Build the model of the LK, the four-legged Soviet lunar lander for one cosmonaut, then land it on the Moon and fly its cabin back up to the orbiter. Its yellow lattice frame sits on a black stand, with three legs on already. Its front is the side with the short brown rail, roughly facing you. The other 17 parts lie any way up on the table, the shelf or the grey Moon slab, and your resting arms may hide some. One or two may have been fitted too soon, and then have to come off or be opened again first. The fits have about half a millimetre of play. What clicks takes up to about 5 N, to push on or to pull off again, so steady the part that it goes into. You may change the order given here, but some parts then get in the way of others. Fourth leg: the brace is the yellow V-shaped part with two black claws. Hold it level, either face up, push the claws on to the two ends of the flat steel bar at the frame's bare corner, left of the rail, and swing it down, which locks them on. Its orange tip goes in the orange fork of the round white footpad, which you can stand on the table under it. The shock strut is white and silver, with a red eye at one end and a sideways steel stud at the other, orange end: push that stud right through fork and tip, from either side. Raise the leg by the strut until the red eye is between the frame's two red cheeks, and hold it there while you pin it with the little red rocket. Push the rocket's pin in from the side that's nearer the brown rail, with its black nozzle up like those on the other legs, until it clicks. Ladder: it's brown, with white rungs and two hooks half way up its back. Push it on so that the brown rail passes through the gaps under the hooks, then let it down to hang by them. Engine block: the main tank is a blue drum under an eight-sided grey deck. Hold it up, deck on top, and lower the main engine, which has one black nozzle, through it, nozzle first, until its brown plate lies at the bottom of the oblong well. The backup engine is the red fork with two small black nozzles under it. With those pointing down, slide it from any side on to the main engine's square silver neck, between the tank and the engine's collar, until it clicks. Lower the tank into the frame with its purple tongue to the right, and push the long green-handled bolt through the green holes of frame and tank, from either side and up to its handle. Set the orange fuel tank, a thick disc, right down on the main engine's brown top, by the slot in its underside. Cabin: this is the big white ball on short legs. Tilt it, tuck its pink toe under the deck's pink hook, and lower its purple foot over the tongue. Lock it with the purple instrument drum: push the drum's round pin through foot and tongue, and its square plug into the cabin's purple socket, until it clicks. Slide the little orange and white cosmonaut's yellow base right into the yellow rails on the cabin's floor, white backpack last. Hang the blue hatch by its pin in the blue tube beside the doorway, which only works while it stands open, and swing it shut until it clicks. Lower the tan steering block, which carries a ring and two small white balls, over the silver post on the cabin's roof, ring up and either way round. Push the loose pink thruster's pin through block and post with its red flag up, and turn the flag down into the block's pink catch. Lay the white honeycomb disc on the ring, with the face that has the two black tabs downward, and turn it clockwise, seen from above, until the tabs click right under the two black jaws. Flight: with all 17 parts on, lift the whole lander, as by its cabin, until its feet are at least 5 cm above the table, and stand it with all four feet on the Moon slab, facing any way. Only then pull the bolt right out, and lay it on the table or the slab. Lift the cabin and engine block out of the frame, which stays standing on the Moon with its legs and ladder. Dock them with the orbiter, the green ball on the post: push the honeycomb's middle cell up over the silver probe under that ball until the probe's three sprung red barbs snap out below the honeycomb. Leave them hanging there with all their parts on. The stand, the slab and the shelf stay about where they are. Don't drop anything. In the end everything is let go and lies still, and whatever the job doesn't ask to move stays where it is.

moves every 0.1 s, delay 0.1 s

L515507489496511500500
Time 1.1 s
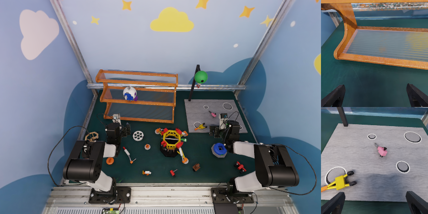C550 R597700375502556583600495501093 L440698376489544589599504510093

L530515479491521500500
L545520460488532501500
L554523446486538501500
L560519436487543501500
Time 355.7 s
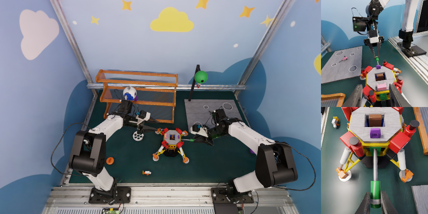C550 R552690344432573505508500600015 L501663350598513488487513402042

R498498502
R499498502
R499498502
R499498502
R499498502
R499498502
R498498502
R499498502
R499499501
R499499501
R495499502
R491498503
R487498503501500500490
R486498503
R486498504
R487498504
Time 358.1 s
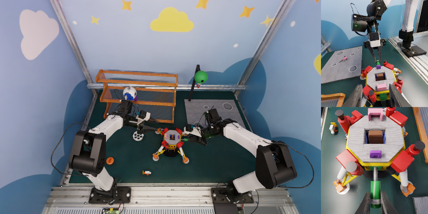C550 R543690345432573506508499600015 L501663350598513488487513402042

R494499501
R496499501
R497499501
R497499501
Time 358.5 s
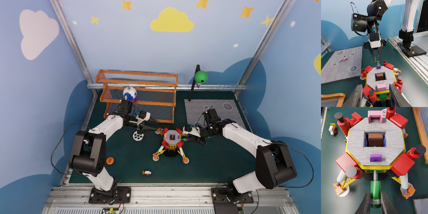C550 R542690345432573507509499600015 L501663350598513488487513402042

R497499501
R497499501
R497499501
R497499501
R497499501
R498499501
R498500501
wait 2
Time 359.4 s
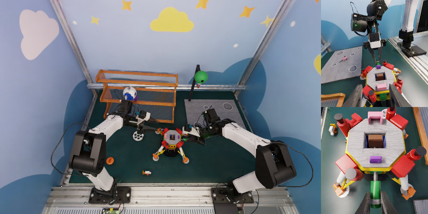C550 R542690345432573506508499600015 L501663350598513488487513402042

hold
R497499501
R494499502
R492498502
R491498502
R491498501
R492498501
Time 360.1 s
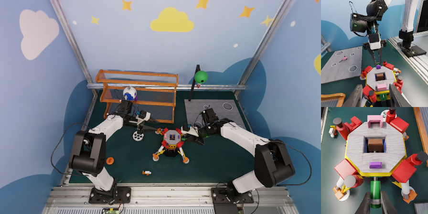C550 R539690345432573505508500600015 L501663350598513488487513402042

R494498501
R496499501
R498499500
R498499500
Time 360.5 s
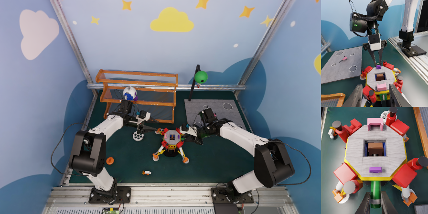C550 R539690345432574506509500600015 L501663350598513488487513402042

R498499500
R498499500
R498499501
R498499501
R498499501
R498499501
R498499501
R498499501
R498499501
R498499501
R498499501
R499499501
R500500501
R500501500
R500501500501500500490
R500501500501500500519
R500501500501500500519
R501501500501500499515
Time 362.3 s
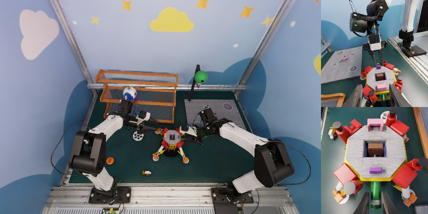C550 R537689345432573506507499600032 L501663350598513488487513402042

R506503501
R506503500
R506503500
R506503500
R506503501
R506503500
R506503500
R506503500
R506503500
R506503500
R506503500
R505503500
R505503499
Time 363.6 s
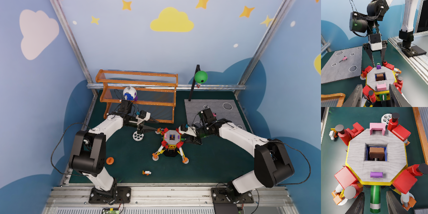C550 R537689345432573506507499600032 L501663350598513488487513402042

R504503500
R504502500
R504502501
R504502501
R504502501
R503502501
R503502501
R503502501
R504502501
R504502501
R503501501
R507500496498500499500 L500500504499498501500
R511498491497499498500 L499499509497495502500
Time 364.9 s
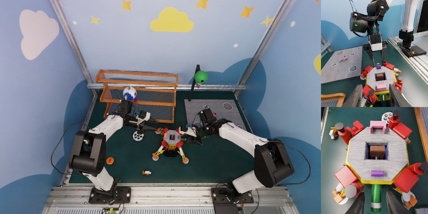C550 R538690344432574505507500600032 L501663350598513489487513402042

R515492493 L496500509495491502500
R516484496 L494501508494488502500
R512476502503499502500 L490502506490483502500
R508472505506499503500 L488502508488480502500
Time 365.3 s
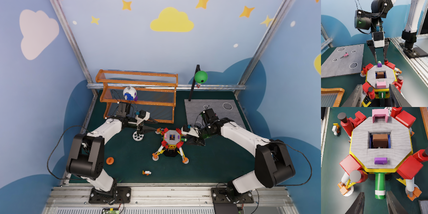C550 R542689343435576503509503600032 L499665350599514496495505400042

R503478502505498503500 L481510505481472503500
R500485500503498503500 L475516502476467504500
R499490500502498503500 L468523497472461505500
R499491500502498503500 L464524497470458505500
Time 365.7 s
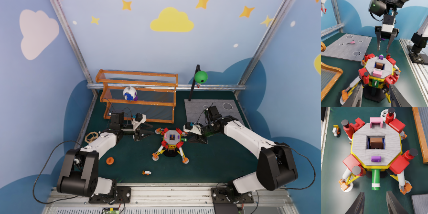C550 R543685344434575505509501600032 L492671347596521519522483404042

R499491501502498503500 L461527496469455505500
R499491501502498503500 L459531495468454505500
R499491501502498503500 L457534493468453505500
R498491502502498503500 L454535492467452506500
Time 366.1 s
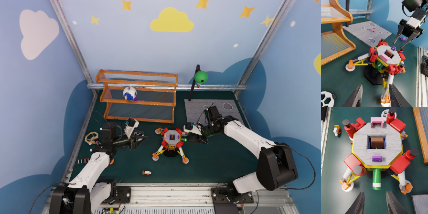C550 R544685344434575505508501600032 L482676342581534548559463428042

R498491502502499503500 L453535491468452506500
R498491502502499502500 L452535489468452506500
R498492502502499502500 L453535486469452505500
R498492502502499502500 L453533484470452504500
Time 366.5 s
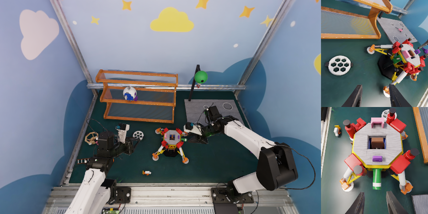C550 R544685344434575504508501600032 L470682338554552566583453470042

R498492502502499502500 L454527483473453504507
R498492502502499502500 L454519484475454504507
R498492502502499502500 L456513486477455505510
R498493502502499502500 L457510486478456505507
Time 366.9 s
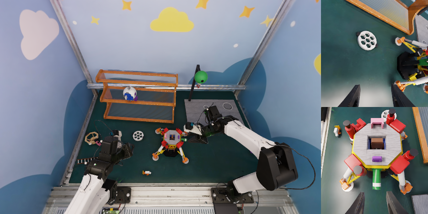C550 R543685344434575505508501600032 L461690332527572564587453516051

R499494500 L459513485478457505510
R500496500 L459514485477457506507
R500497500 L460514485478458506510
R500497500 L461512486479458507507
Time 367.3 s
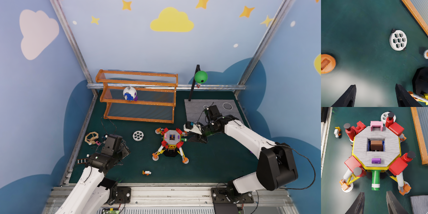C550 R543684344433574505508500600032 L451695328502588548574466558063

R500497500 L461513488480460507510
R500497500 L460514490480460508507
R500497500 L462515495483466507506
R500497500 L466516498486471507500
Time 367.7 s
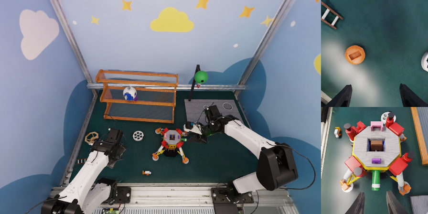C550 R543684344433574505508500600032 L442701325485596522547488587074

R500497500 L473516496490480507500
R500497500 L479516495493487506500
L485509497497493506500
L488505497498496506500
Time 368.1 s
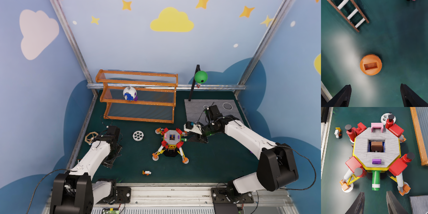C550 R543683344433574505507500600032 L436707324481598509532498595075

L491502497499498506500
L492502496499498505500
L492502496498498505500
L492502495498498505500
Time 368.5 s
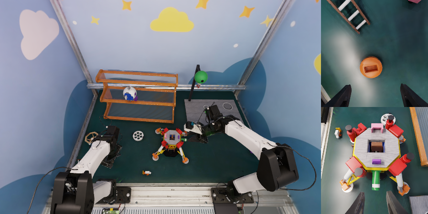C550 R543683344432574505507499600032 L436707324481598509532498595075

L492501496498498505500
L492502496498498505500
L492502496498498505500
L492502496498498505500
L492502495498498505500
L492502495498498505500
L493501495498499505500
L493501496498499504500
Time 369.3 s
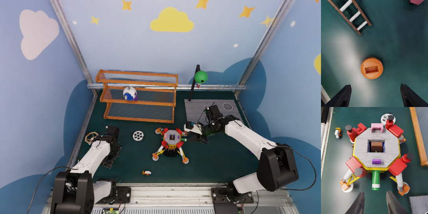C550 R543683344432574505507499600032 L436707324480598509531498595075

L494501496498499504500
L494501496498499504500
L494501496498499504500
L495501496498499504500
L495501496498499503500
L495501496498499503500
L495501496498499503500
L495501496498499503500
L495501496498499503500
L495501496498499503500
L495501496498499503500
L495501497499500503500
L496501497
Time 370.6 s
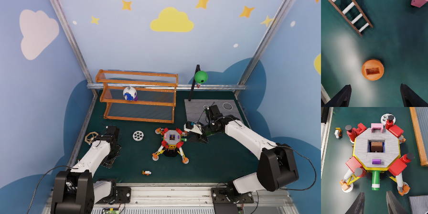C550 R543683344432574505507499600032 L435708324478597508531499595075

L498500497
L499500498
hold
hold
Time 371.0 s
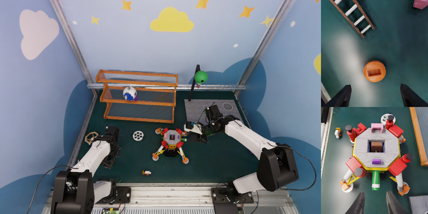C550 R543683344432574505507499600032 L434708323477597507530500595075

L498505502
L497510505502501500500
L497509505
L497510506
L498509507
L498510506
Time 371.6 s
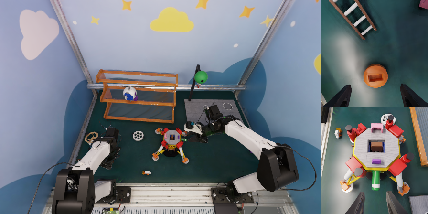C550 R543683344432574505507499600032 L433711323477597508529499596075

L498510504
L498509504501502500500
L498509502500501500500
L498508502
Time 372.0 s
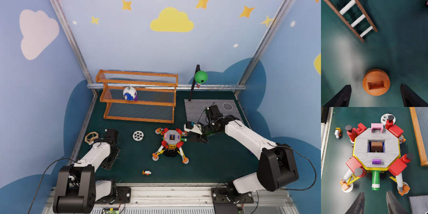C550 R543683344432574505507499600032 L432714323477597507529500596075

L499506502
L500503502
L500501503
L500501503
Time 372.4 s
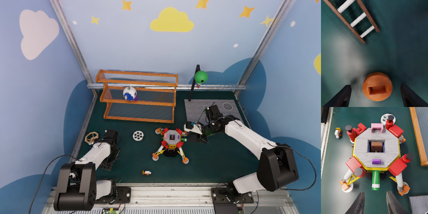C550 R543683344432574505507499600032 L432716323476597507529500596075

L500501502
L500501502
hold
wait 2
L500501501499502500460
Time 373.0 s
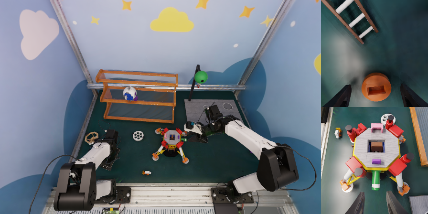C550 R543683344432574505507499600032 L432716323476597508529500596075

L500501501499502500460
L500500501500501500471
L500499501500501500487
L500500501500501500488
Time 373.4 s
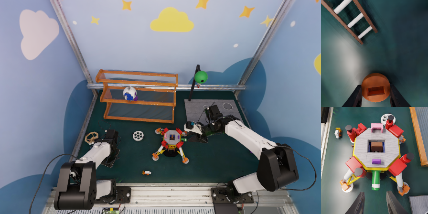C550 R543683344432574505507499600032 L432716323476597507530500595041

L500500501500501500488
hold
hold
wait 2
R496493491490502506500 L502495499499501499490
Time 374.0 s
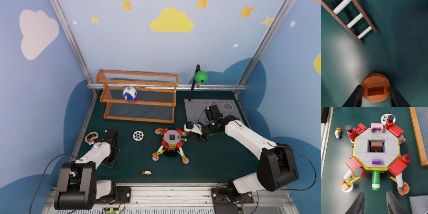C550 R543683344432574505507499600032 L432716323476597507531501595041

R491485481481504512500 L503490497498502498490
R486472477472508518500 L509481510504507496490
R483463476467510521500 L516472526511512494490
R481453479464512525500 L528467542518520492490
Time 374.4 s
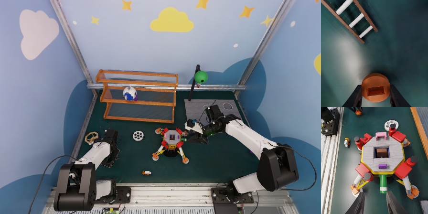C550 R540678340424565497512519597032 L433713325478597510534498594041

R480446480462513527500 L538467548522526491490
R481444480463513527500 L548467548524531490490
R482444480464512527500 L552465548526533490490
R485451481468509524500 L556460547528534490490
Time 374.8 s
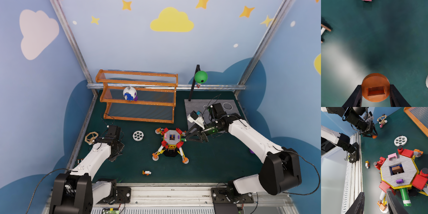C550 R535662336409541492516552584032 L444706336491594532558479579041

R487460480471507521500 L559456546529534490490
R488468483475505518500 L561451541530534490490
R489472484479504516500 L563447537531535490490
R489474487482503514500 L564442531532535490490
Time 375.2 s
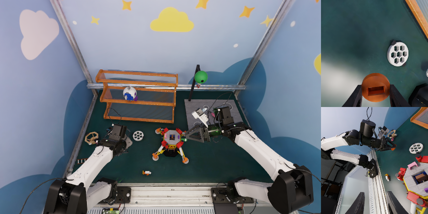C550 R533652330403522493512574566032 L459697344511585552577459549041

R490475490485503513500 L565438526533535490490
R491475492486503512509 L565435518534534490490
R492475493487504512509 L565432512534534490490
R492473494486506513514 L563429504535534490490
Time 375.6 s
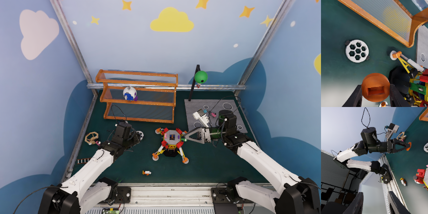C550 R531646326401510493505585553041 L476685349536568564584446510041

R493472496484509514510 L561428498535534490490
R493471496481511516512 L559426490536533489490
R493469496479513518507 L558424483537533489490
R492469491480511519508 L554423476538532488490
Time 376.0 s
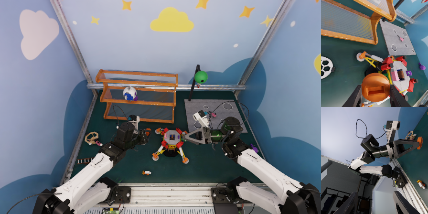C550 R528641322400498498498594535056 L492670346560547565577444470041

R492469487481509519505 L550423470538532488490
R494473487486506516500 L544424463539530488490
R497479490490505513500 L540425457539530487490
R499487498494505509500 L534427451538529486490
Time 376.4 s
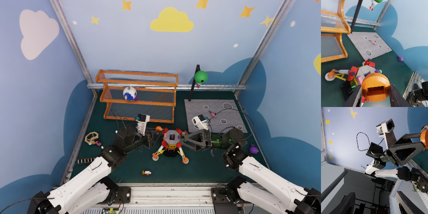C550 R525633316401486501486597521061 L505653337580522555559454434041

R500493502496505506500 L529429448537528486490
R501497505498505504500 L522437449533524486490
R501498504500504504500 L516443451530522487490
R501498503500504503500 L509454460523517488490
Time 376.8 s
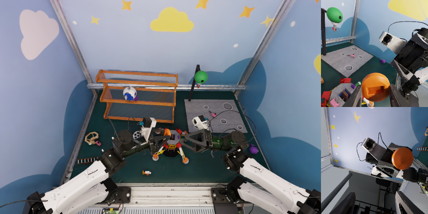C550 R525632316401483503484597517061 L513639324592501538537471412041

R501499502501503503500 L505463468518513490490
R501499502501503503500 L503472477513509492490
R500499503501503503500 L501478483509507493490
R500500503501503503500 L500482487507505494490
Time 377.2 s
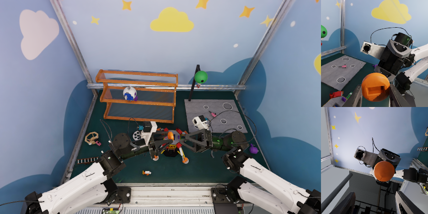C550 R525632316402483503484597517061 L514634319595494531529478407041

R500500503501503503500 L500483488506505495490
R500500503501503503500 L500484488506505495490
R500500503501503503500 L500483488506505495490
R500501503501503502500 L500483488506505495490
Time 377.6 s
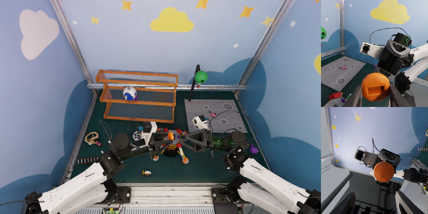C550 R525632315402483503483597517061 L514634319595493531529479407041

R500501503500503502500 L500483488506505495490
R500501503500503502500 L500483489506505495490
R500501503501503502500 L499483489506505494490
R500501503501503502500 L499483488506505494490
R500501503500503502500 L499482488506504494490
R500501503500503502500 L500483489505504495490
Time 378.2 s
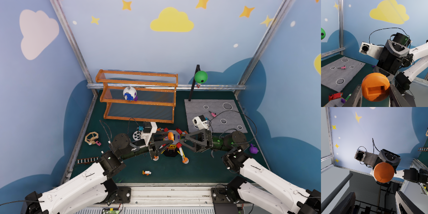C550 R525632315402482503483597517061 L514634319595493530528479406041

R500501503500503502500 L500483490505504495490
R500501503500503502500 L499483490505504495490
R500501503500503502500 L499483489505504495490
R500501502501503502500 L499483490505504495490
R500499501501502502500 L499483490505504495490
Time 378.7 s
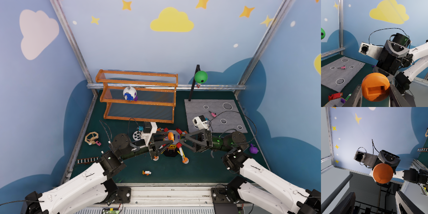C550 R525632316402482505483597517061 L514634318595493530528479406041

R500498501 L499483490505504495490
R500497500 L499483490505504495490
R500498500 L499483490505504495490
L499483490505504495490
